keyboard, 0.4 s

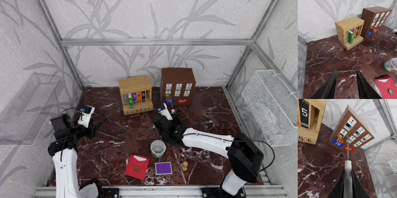R 135 714 484, 26 36 90, 79 -62 1, 16. L -261 659 405, 37 50 78, 91 -1 -42, 44. Camera 889, 0 77 64, 100 0 0

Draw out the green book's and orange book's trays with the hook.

R> d47 r1 s3 e1 j12 x16
